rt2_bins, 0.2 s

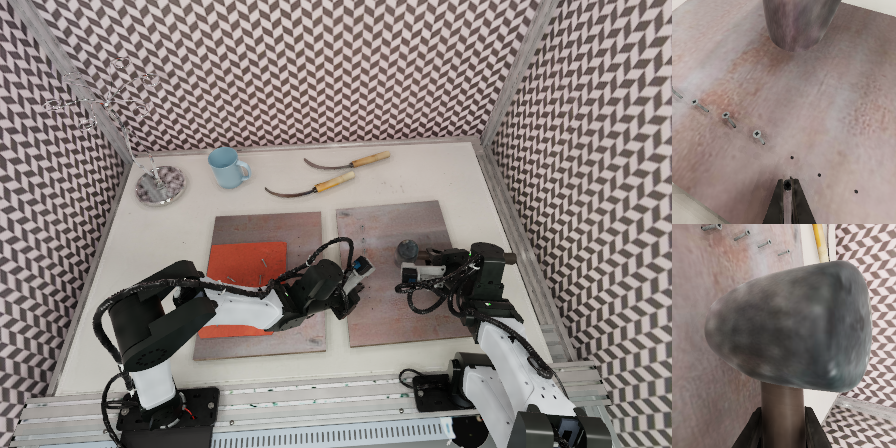R 278 -278 108, 80 27 -54, 57 -6 82, 24. L 235 -108 48, 40 -69 -61, -87 -49 -1, 5. Camera -97 -43 847, 54 -2 -84, -5 -100 -1

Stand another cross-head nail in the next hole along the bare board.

0 128 128 128 128 128 128 255 128 128 128 127 128 129 255
